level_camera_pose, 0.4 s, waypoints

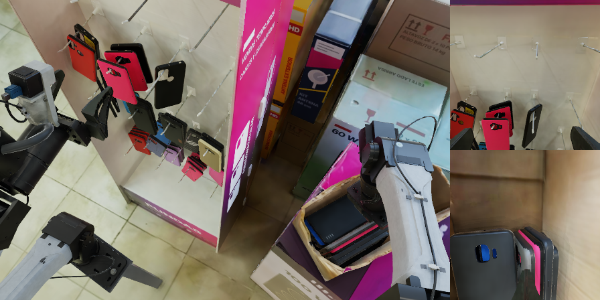R 323 712 186, 32 94 -16, 43 -29 -85, 0. L -237 457 342, 37 2 93, 93 1 -37, 92. Camera 809, 0 90 44, 100 0 0
R581678297532594484543471415000 L441614335537502593593501463092

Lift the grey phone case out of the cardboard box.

R580678296528594483544471415021 L441614335537501593593500463092
